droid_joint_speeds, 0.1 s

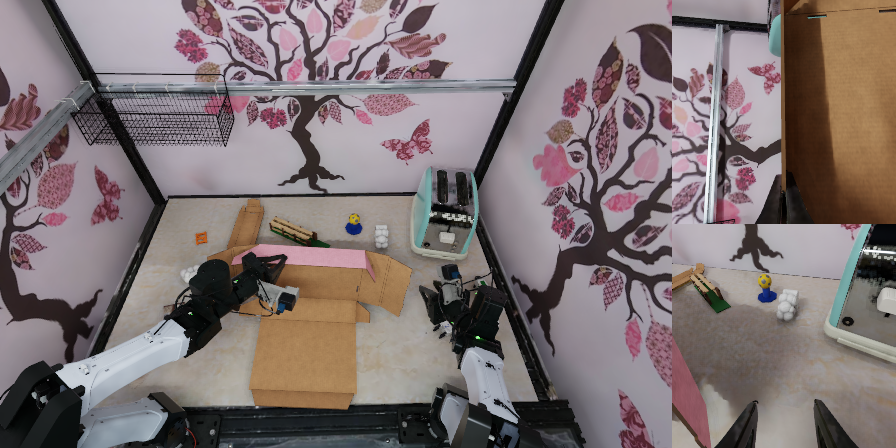R joints -23 54 15 7 -41 -19, 287 -312 122, 86 33 -39, 34 -94 -4, 41. L joints -34 70 34 26 10 88, 312 57 227, 71 -68 -17, -16 8 -98, 3. Camera -143 -54 879, 65 -2 -76, -3 -100 0

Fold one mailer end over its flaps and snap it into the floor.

[-0.01, -0.01, 0.00, 0.00, 0.00, 0.00, 0.55, 0.04, 0.34, -0.35, 0.67, 0.04, 0.02, 1.00]
